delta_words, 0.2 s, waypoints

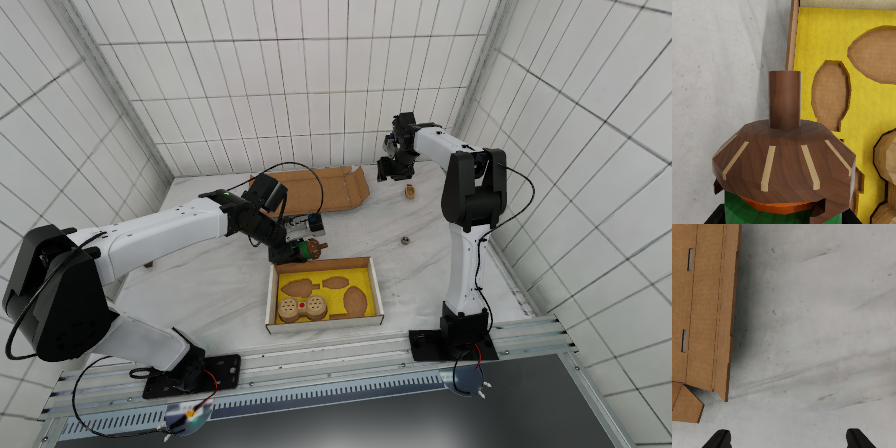R 176 561 701, -18 89 41, 97 10 21, 58. L -88 547 388, 51 84 17, 17 9 -98, 48. Camera 675, 0 75 66, 100 0 0

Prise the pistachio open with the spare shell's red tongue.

R right 75 down 18 away 13 tipnear 1 cw 10 tipright 5 close 2 L left 35 down 28 near 32 tipnear 7 cw 2 tipleft 15 close 11
